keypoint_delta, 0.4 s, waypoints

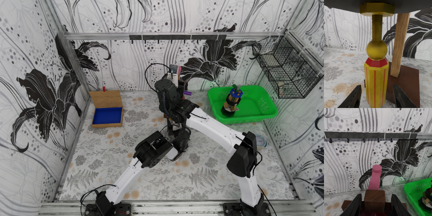R 56 540 605, 22 11 97, 97 0 -22, 46. L 57 853 611, -27 -3 96, 96 -1 27, 46. Camera 919, 0 78 63, 100 0 0

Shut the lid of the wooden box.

R493495469496499502504500500 L508498469502497501493499497
